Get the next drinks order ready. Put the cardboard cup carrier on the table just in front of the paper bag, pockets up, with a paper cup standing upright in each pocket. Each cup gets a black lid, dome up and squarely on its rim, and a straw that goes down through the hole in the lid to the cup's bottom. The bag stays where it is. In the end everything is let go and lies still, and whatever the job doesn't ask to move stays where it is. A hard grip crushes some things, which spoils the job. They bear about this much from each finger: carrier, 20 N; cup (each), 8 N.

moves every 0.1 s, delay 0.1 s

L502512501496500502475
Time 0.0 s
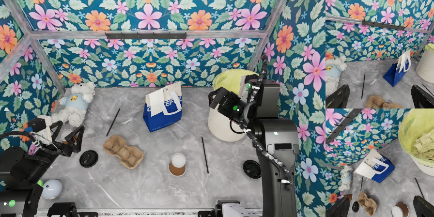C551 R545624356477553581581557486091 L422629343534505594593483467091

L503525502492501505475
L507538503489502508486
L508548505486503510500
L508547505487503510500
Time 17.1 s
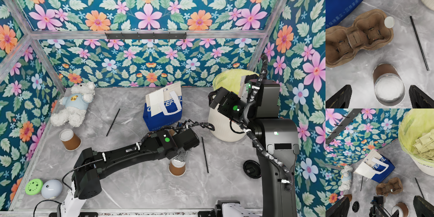C551 R545624356477553581581557486091 L514691348517589543595496469085

L498488470492515506500
L498498476493512506500
L498507480494511507500
L498513488496508506500
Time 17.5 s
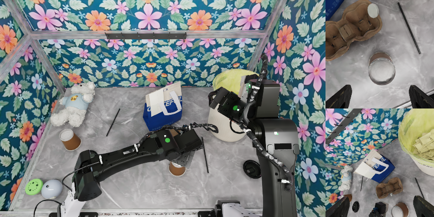C551 R545624356477553581581557486091 L516687339520592534590497457085

L498516495497505505500
L498518499498503504500
L498519500498503504500
L499522500498502504500
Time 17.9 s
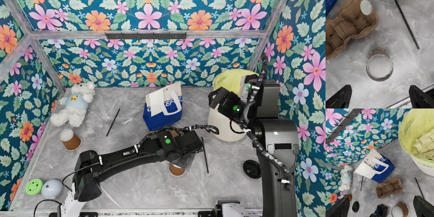C551 R545624356477553581581557486091 L517687337520592532588497453085

L499523501498502504500
L498523501498502504500
L498522501498502505500
L497519501498501504500
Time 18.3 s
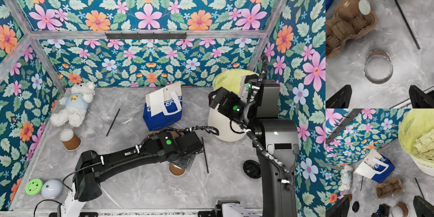C551 R545624356477553581581557486091 L517689337521593532588497452085

L497517501498501504500
L497514501498501504500
L496514501498501504500
L496514501498501504500
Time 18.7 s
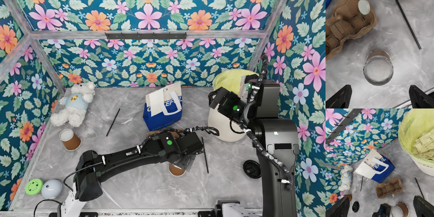C551 R545624356477553581581557486091 L517690338520593532588497452085

L496512500499501503500
L497508499
L498505499
hold
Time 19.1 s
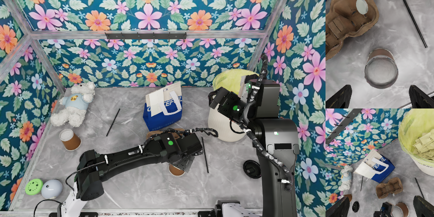C551 R545624356477553581581557486091 L516694338517594530587499452085

hold
hold
hold
hold
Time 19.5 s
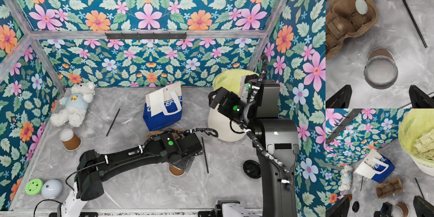C551 R545624356477553581581557486091 L516694338518594530587499451085

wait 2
L503502501
L505505503500500498500
L507512505
L507517506
L505515506
L505515505
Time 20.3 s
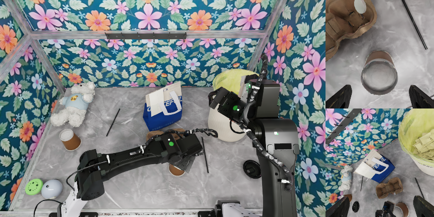C551 R545624356477553581581557486091 L518697339519593530587498451085

L504513505
L503512504500501500500
L502511504
L502511504
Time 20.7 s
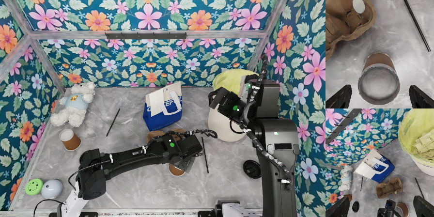C551 R545624356477553581581557486091 L518700340519593530587498451085

L501511503
L501510503500500501500
L500510503
L501508503499500501500
